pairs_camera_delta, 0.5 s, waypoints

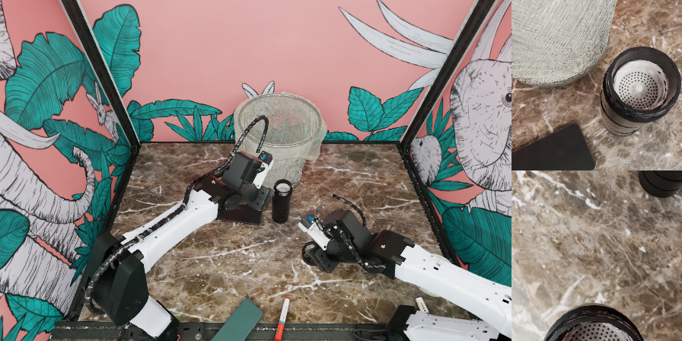R 162 220 795, -41 23 88, 69 -56 46, 50. L 14 58 835, 39 3 92, 83 43 -36, 68. Camera 890, 0 -64 -77

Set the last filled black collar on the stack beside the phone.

R: position x=-49 y=-160 z=-3 rotation rx=+9.0 ry=-0.3 rz=+11.9 grip=-43 | L: position x=-90 y=+28 z=-13 rotation rx=+1.0 ry=-8.7 rz=-11.3 grip=+1
